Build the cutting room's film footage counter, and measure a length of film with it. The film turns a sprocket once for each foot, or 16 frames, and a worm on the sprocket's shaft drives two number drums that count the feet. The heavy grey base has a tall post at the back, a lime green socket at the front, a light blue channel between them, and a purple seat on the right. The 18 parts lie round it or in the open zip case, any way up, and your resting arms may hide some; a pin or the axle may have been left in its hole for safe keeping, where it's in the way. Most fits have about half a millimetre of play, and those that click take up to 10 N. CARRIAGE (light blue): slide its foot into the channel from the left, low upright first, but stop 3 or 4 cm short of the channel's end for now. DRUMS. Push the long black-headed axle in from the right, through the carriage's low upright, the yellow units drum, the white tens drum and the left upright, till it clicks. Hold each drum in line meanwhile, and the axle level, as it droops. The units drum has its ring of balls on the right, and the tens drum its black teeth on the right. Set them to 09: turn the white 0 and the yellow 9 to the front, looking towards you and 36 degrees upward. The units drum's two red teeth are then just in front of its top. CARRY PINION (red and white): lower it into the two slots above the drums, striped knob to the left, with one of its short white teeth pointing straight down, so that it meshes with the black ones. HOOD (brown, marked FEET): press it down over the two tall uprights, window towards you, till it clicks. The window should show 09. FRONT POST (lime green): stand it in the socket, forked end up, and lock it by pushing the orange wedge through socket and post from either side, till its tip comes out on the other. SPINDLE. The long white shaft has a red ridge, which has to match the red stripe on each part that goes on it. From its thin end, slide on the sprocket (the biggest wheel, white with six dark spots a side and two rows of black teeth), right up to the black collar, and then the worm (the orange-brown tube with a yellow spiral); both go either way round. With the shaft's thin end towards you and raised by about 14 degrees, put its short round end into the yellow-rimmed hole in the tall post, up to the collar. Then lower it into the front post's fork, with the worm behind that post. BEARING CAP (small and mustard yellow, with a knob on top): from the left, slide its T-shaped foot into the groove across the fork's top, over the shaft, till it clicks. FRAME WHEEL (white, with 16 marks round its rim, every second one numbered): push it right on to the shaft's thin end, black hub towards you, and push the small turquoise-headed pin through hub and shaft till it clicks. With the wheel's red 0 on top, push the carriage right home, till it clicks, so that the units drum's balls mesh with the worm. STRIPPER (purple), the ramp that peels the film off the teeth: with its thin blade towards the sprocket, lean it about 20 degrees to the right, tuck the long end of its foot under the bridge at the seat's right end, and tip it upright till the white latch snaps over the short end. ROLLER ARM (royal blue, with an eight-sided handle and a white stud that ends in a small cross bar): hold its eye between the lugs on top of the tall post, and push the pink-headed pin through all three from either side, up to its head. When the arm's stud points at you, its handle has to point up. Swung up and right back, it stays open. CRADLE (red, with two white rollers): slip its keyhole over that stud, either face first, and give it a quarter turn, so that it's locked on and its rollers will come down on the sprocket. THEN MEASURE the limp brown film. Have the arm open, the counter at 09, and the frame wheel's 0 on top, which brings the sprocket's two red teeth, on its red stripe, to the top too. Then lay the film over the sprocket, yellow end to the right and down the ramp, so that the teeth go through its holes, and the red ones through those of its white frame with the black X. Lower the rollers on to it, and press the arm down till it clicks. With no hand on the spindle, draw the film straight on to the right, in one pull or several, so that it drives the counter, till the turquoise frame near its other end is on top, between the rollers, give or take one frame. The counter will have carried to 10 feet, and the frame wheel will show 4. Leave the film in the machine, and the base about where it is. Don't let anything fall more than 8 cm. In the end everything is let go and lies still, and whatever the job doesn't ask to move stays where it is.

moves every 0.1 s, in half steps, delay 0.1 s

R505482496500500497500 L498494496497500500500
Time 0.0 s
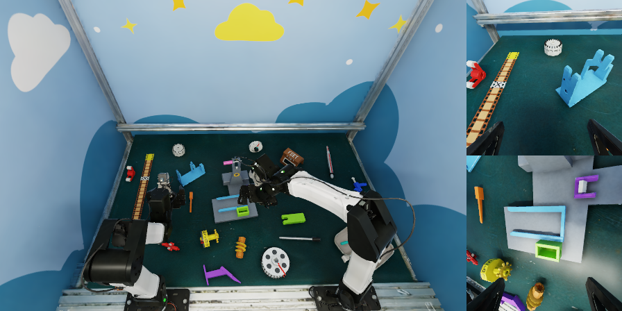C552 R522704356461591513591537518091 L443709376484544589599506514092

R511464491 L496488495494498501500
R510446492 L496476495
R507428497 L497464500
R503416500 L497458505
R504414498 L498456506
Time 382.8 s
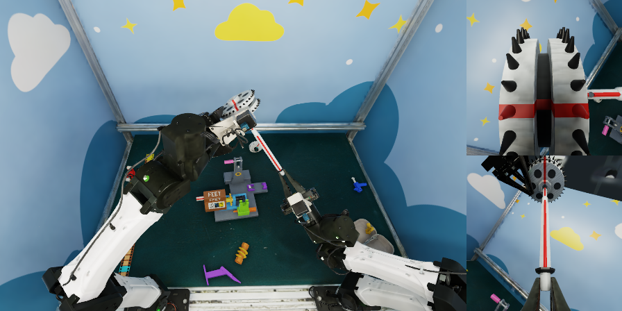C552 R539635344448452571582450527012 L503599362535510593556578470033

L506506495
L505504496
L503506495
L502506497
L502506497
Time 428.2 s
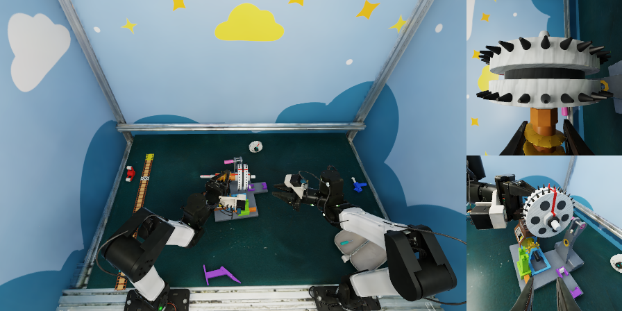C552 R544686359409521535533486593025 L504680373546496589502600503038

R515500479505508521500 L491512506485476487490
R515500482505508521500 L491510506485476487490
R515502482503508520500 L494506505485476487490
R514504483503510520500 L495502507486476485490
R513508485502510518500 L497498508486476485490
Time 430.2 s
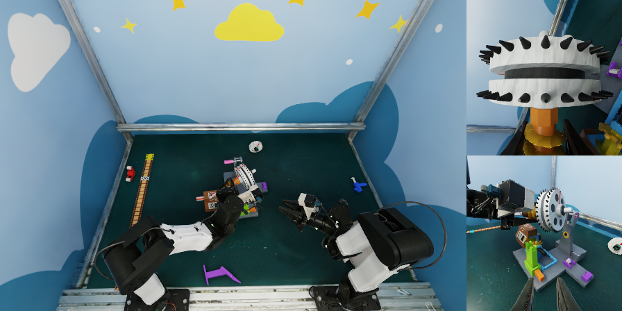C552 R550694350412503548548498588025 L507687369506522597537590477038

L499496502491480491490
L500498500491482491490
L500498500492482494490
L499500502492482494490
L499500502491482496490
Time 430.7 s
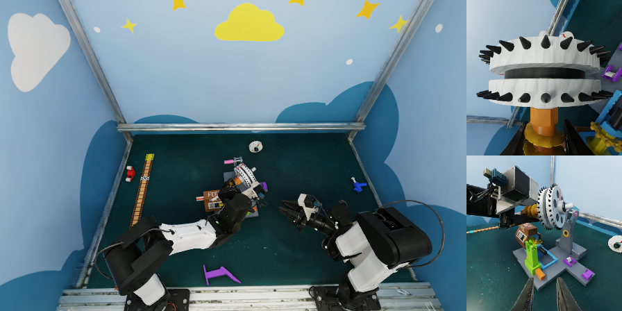C552 R550694350412503548548499588025 L508687369500527596544586475038

L499502502491482496490
L497504500492482497490
L497508500491482499490
L496512499490482500490
L497512500490482500490
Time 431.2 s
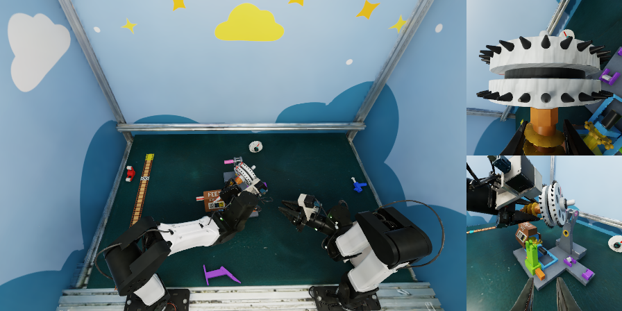C552 R550694350412503548548499588025 L509686368496532595552582475038

L497514500492482501490
L496516499490482503490
L496514499490482503490
L494512498490482503490
L493510500494484505490
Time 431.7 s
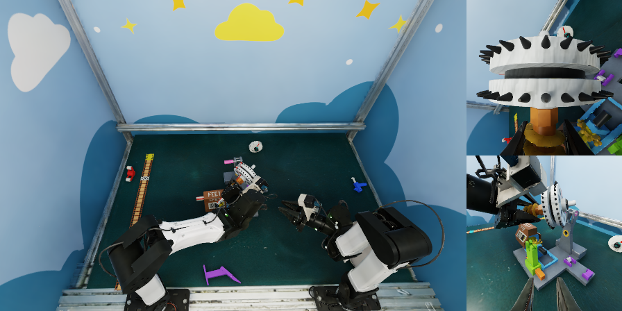C552 R550694350412503548548499588025 L510687368492537592558577474038

L490510500496488509490
L489512502496490512490
L490508503499492512490
L492506504499492512490
L494504505500494510490
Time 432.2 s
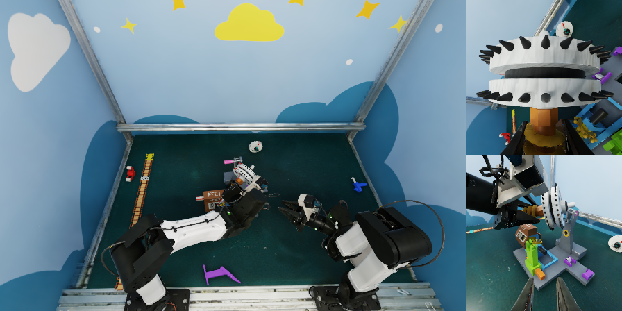C552 R550694350412503548548499588025 L509688367489540591558577474038

L495500504501496508490
L497498500
hold
hold
hold
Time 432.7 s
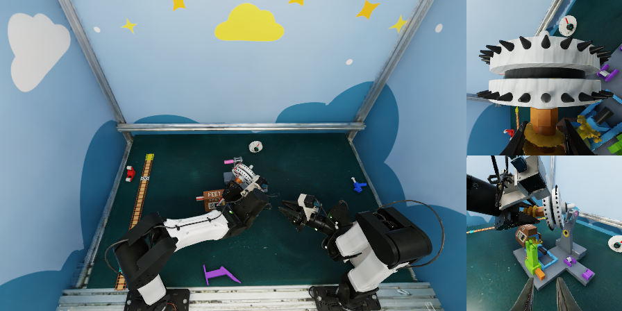C552 R550694350412503548548499588025 L509688368485538591557579476038

L503502500498498499490
L504502498495494497490
L502504497493492493490
L501506496491490491490
L496510492491488491490
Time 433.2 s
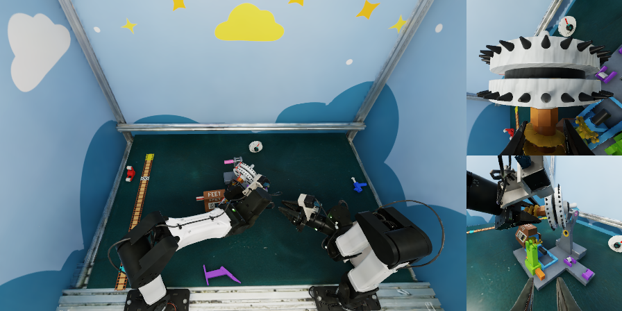C552 R550694350412503548548499588025 L510688368484540590558577476038

L496512492491488491490
L495514489490488493490
L494514491490488493490
L494512491491488491490
L494512491491486491490
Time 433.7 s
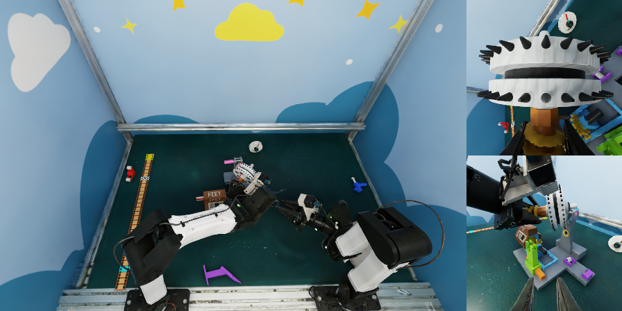C552 R550694350412503548548499588025 L511688367480545587563574476038

L495514489489486492490
L495514489489486492490
L494516488489488492490
L492518487487488494490
L495518487486488492490
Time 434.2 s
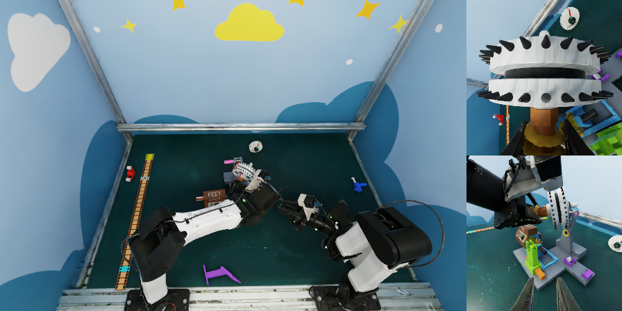C552 R550694350412503548548499588025 L511688367476549584569569479038

L498520486484488491490
L497520483484486491490
L495522482483486493490
L493524483481486492490
L491524481481486492490
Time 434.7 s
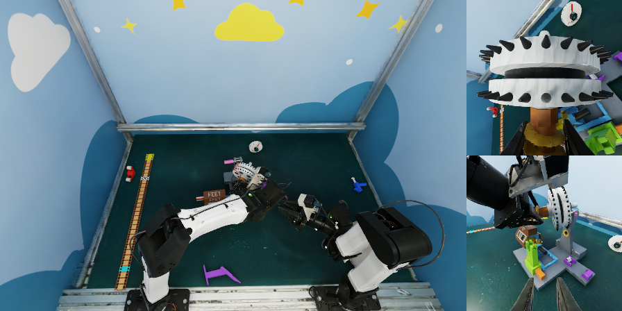C552 R550694350412503548548499588025 L513689367473555579575564481038

L488524482481484492490
L488524482480482491490
L488524482479482492490
L487524481479480492490
L485524480477480494490
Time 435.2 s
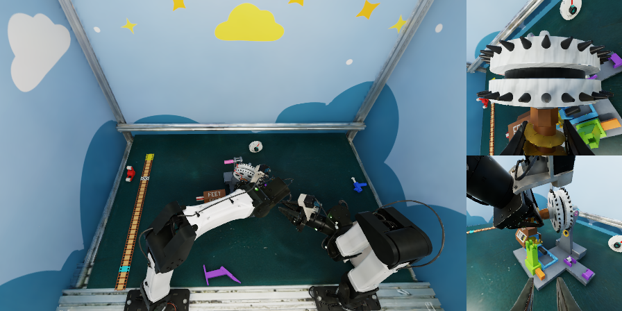C552 R550694350412503548548499588025 L515690366472562573581556483038

L483524478477480494490
L482524477476480493490
L480524476476478493490
L479524478476478493490
L478526479475476494490
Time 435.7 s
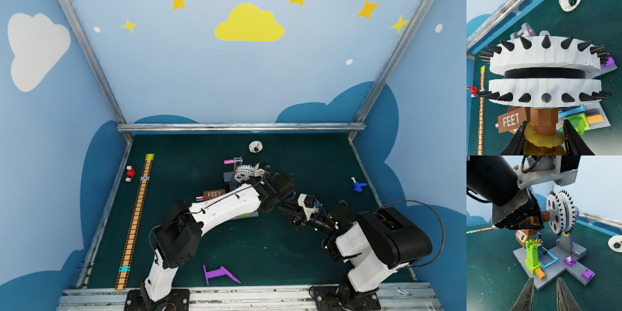C552 R550694350412503548548499588025 L517690364471570565587547487038

L476526478473476493490
L476524478472474495490
L475524477470474494490
L474524474470474494490
L472524473470474494490
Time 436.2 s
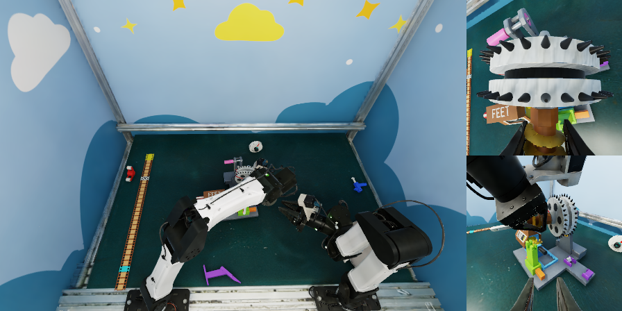C552 R550694350412503548548499588025 L519692364471579554592538494038

L474524472470474494490
L475522473470474494490
L474522472467474494490
L474520474469474495490
L473520476469474495490
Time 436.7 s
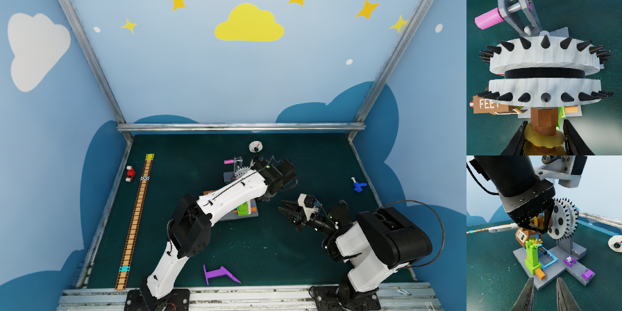C552 R550694350412503548548499588025 L521692363474586543596528503038

L472518478472478498490
L471516479477482498490
L471516479479486502490
L472516478482490505490
L473514479483494507490
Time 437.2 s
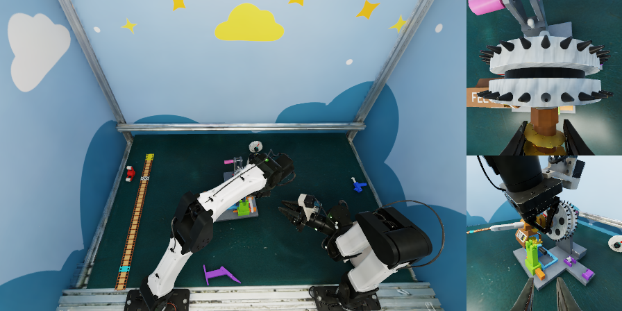C552 R550694350412503548548499588025 L521693364476590536597522510038

L473516479484494508490
L472514480484494508490
L472514480484496508490
L474512482485496507490
L480508486491498506490
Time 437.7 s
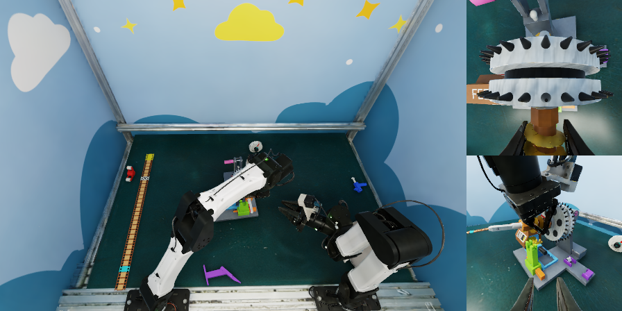C552 R550694350412503548548499588025 L519694362474591532596524511038

L488506489494498505490
L493506493
L496506495
L500504497
hold
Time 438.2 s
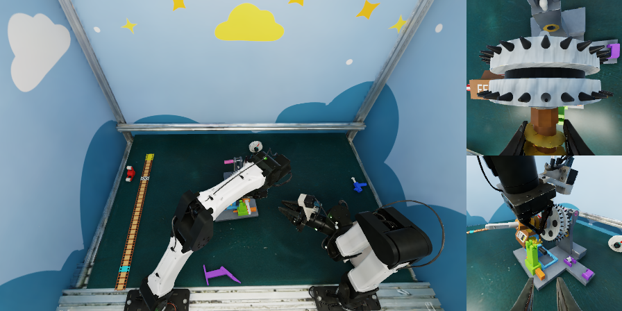C552 R550694350412503548548499588025 L517694361472591529596526511038

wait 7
L501512513497502498490
L503522524494504498490
L504522522494506498490
L505520528496504495490
L509510529500504493490
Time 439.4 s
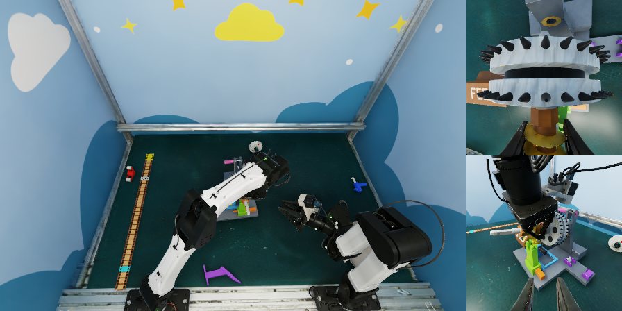C552 R550694350412503548548499588025 L516700362469592525595529510038

L510506527501502491490
L512506525501502491490
L509506521501502491490
L509504519503502492490
L506506516502502494490
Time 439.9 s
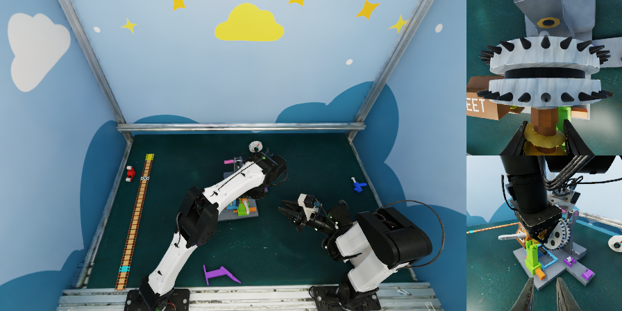C552 R550694350412503548548499588025 L516702365471593524596528510038

L502510511
L500508510
L501504508
L503498510
L504498508
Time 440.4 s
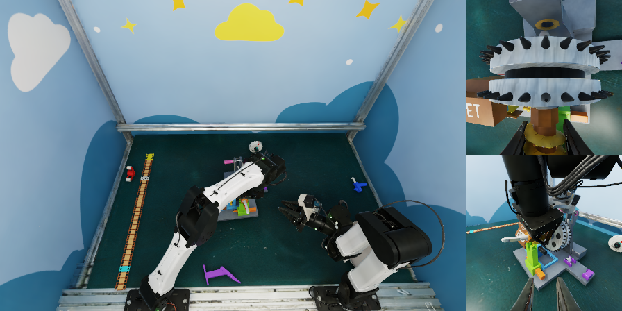C552 R550694350412503548548499588025 L516704365471593524596528510038

L503498507
L503496507
L503496507
L501494506
L502494504
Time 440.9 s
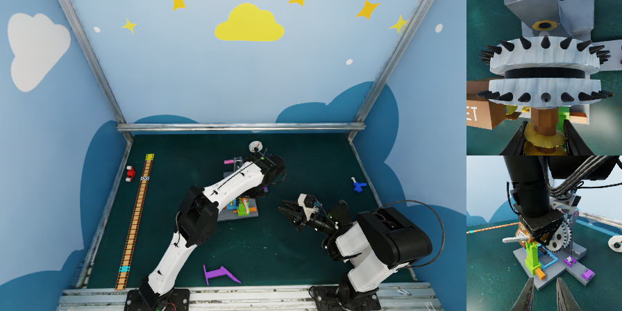C552 R550694350412503548548499588025 L516704366472593524596527509038

L502494501
L503494500
L502494501
L500494500
L500494500
L500494500
L500494500
L500494500
L500494500
L499494502500500500490
L498494506
L496494512
L497496515
L496500517
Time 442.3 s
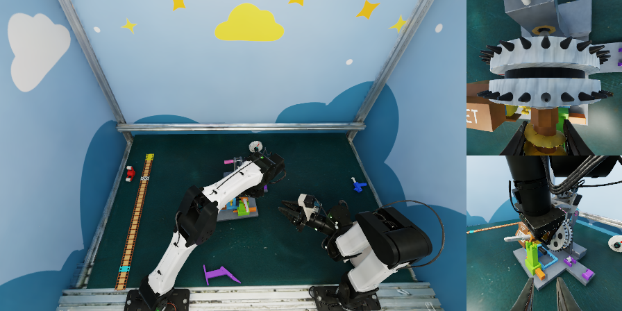C552 R550694350412503548548499588025 L516703367473593524596525509038

L496506517
L496508517
L496508517
L497510518504498505490
L497510518504498505490
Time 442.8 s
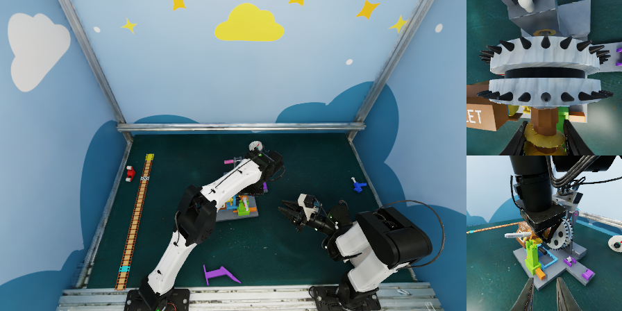C552 R550694350412503548548499588025 L516703367474594523597525508038

L497510518504498505490
L497510518504498505490
L497510515
L498506510
L498504506
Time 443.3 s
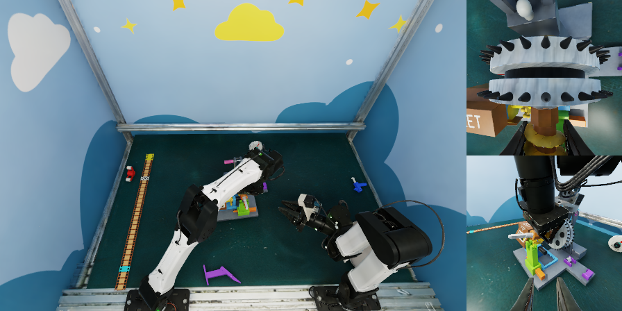C552 R550694350412503548548499588025 L516704369473593523596526509038

hold
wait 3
L500500503
L500500507503500500490
L499502512506500499490
L497500515
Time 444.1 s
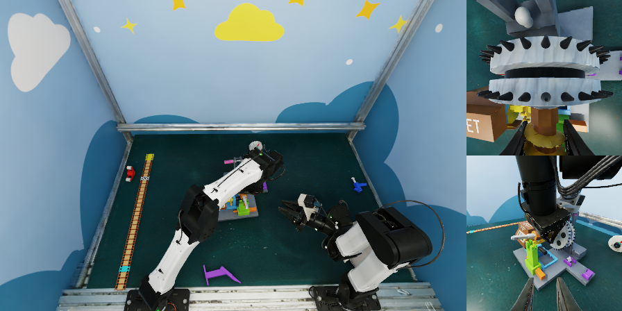C552 R550694350412503548548499588025 L516704370472593524596527509038

L496500512
L496500512
L498500510
L498500510
L498500510
L498500510
L499500509
L498498506
L498498506
L498500506
L498498506
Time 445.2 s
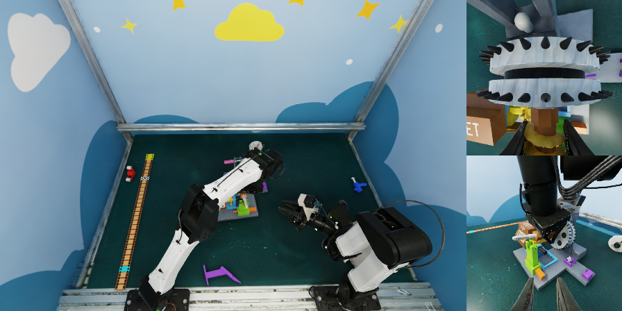C552 R550694350412503548548499588025 L516705371472593525596527509038

L498498506
L499496504
L499496504
L499496504
L499496504
L499496504
L499496509506498499490
L500496514507498500490
L502498514508498499490
L504498512508500499490
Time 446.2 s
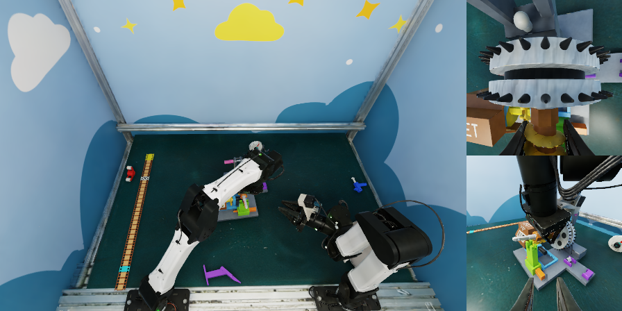C552 R550694350412503548548499588025 L516705371472593525596527509038

L504498512508500499490
L504498512510500500490
L504498512510498500490
L504498512510498500490
L504498512508498499490
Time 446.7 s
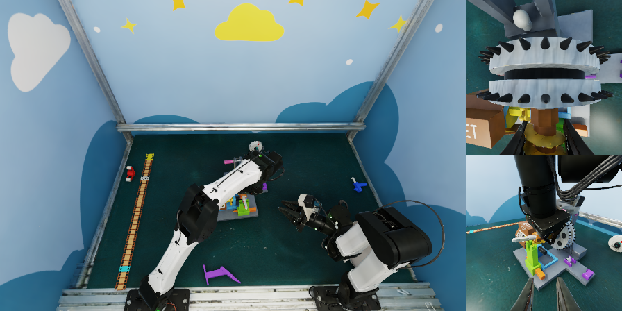C552 R550694350412503548548499588025 L516705371472592527596527509038

L504498512508498499490
L505498511508498499490
L505500511510498500490
L505500511511498498490
L505500511511498498490
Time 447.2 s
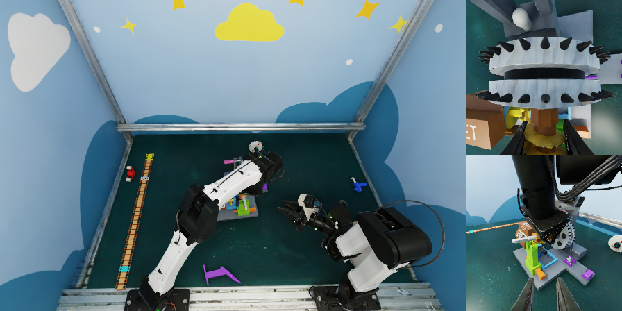C552 R550694350412503548548499588026 L515706371471591529596528509038

L506498512510498497490
L506498512510496497490
L506498512510496497490
L506498512510496497490
L506498512510498497490
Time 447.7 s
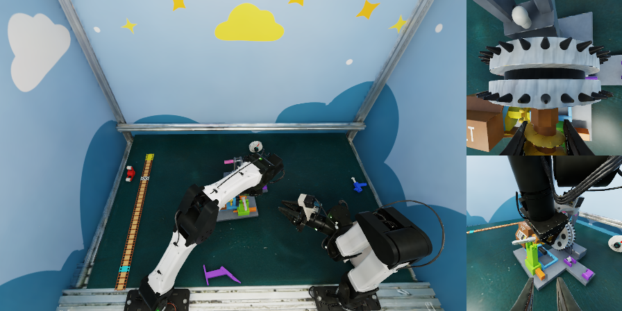C552 R550694350412503548548499588026 L515706371471591530596528509038

L506498512510498497490
L506498512510498497490
L506498512510496497490
L506498512510496497490
L506498512510496497490
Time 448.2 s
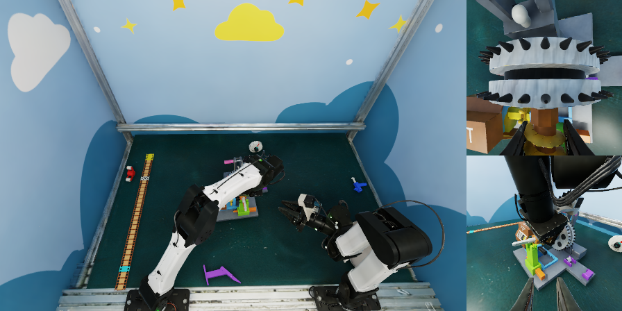C552 R550694350412503548548499588026 L515707371470590532596528510038

L506498512511496498490
L506498512511498498490
L506498512510498497490
L506498512511498495490
L506498512511496495490
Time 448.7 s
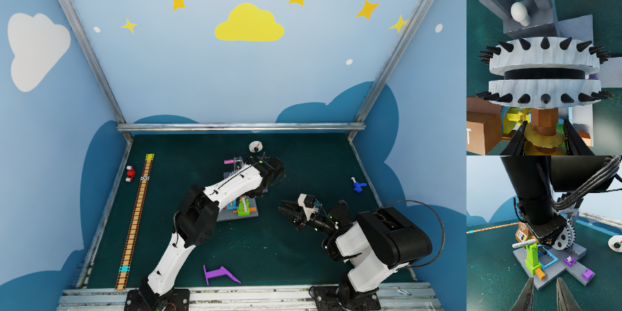C552 R550694350412503548548499588026 L515707371470589534595528510038

L506498512510496497490
L506498512510496497490
L505498511510498497490
L506498509510498497490
L504498508508498499490
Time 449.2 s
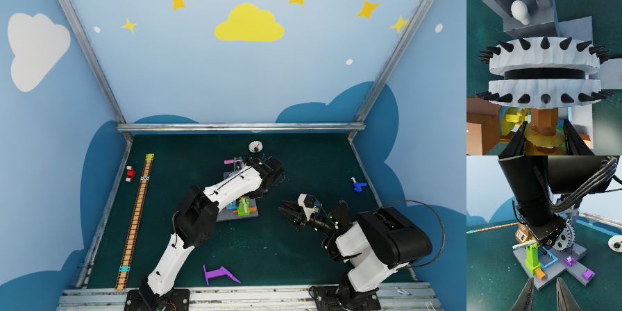C552 R550694350412503548548499588026 L516708371470588536596527511038

L504498508507498500490
L504498508507498500490
L504496508506498499490
L504496508506498499490
L504496508
L504496508
L503496507
L503496507
L504496508
L504496508
L503496507
L503496507
L503496507
L503498510507498500490
L502498511510498500490
L502498511510498500490
